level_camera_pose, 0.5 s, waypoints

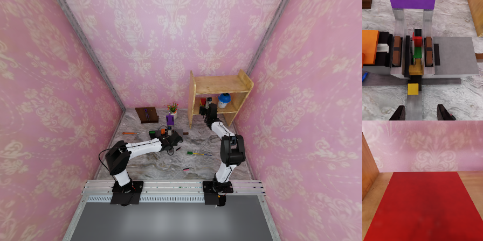R 205 651 664, -5 28 96, 100 0 5, 76. L -74 790 430, 1 75 66, 100 -5 5, 38. Camera 898, 0 79 62, 100 0 0
R551663416495528596600500505076 L481698358501575566600495505038

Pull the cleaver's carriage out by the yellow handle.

R551663416495528596600500505067 L479700355497577564600500504038
